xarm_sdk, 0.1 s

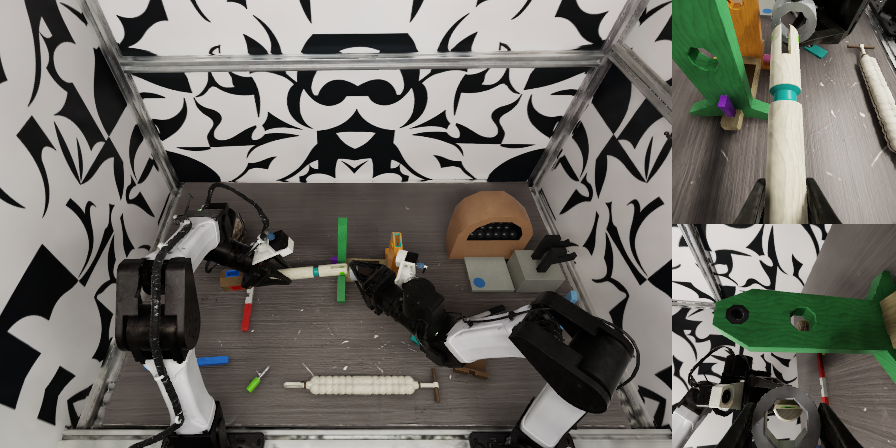R 326 15 160, 73 67 -14, -3 -18 -98, 43. L 335 176 133, -2 -80 -59, -100 -1 5, 26. Camera -126 59 882, 63 0 -78, 0 -100 0
right.set_servo_cartesian([325.9, 15.1, 160.3, -98.1, -6.4, -46.8])
right.set_gripper_position(408)
left.set_servo_cartesian([334.7, 175.7, 132.7, 175.4, -53.5, -85.8])
left.set_gripper_position(244)

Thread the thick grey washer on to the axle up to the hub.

right.set_servo_cartesian([324.7, 24.9, 161.5, -97.6, -6.3, -46.0])
right.set_gripper_position(286)
left.set_servo_cartesian([330.7, 166.3, 137.5, 175.3, -55.0, -87.4])
left.set_gripper_position(116)
